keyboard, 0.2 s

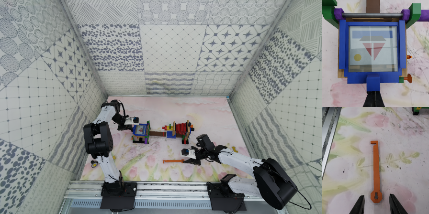R 152 850 257, -71 70 -1, -1 0 100, 35. L -208 806 448, 47 88 -4, -6 -2 -100, 0. Camera 906, 0 78 62, 100 0 0

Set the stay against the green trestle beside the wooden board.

R> x1
